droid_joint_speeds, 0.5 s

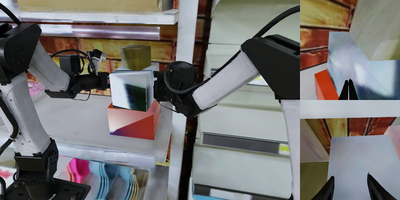R joints 50 112 63 47 16 91, 399 89 155, 83 56 -4, -4 -1 -100, 51. L joints 10 86 34 42 51 -8, 397 245 146, 75 -65 -10, -62 -75 25, 0. Camera -269 -45 413, 87 21 -45, 23 -97 0

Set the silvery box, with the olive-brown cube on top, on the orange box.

[-0.07, -0.11, -0.21, 0.07, 0.00, 0.00, 0.41, 0.18, 0.02, 0.00, -0.04, 0.15, 0.07, 1.00]
